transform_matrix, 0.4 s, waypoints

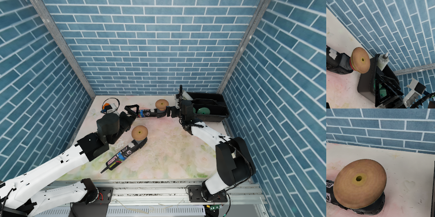R 466 -138 195, 86 33 -40, 32 -94 -10, 92. L 326 86 308, 91 -34 -25, 8 -46 89, 92. Camera -55 -56 798, 64 -2 -77, -1 -100 1
right matrix: 0.409 0.317 0.856 0.466 0.038 -0.943 0.331 -0.138 0.912 -0.103 -0.398 0.195; gripper: 0.092
left matrix: 0.414 0.078 0.907 0.326 0.823 -0.458 -0.337 0.086 0.389 0.886 -0.254 0.308; gripper: 0.092

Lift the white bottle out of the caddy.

right matrix: 0.256 0.322 0.911 0.509 0.465 -0.867 0.176 -0.154 0.847 0.379 -0.372 0.218; gripper: 0.081
left matrix: 0.193 0.146 0.970 0.332 0.958 -0.243 -0.154 0.060 0.213 0.959 -0.187 0.336; gripper: 0.093
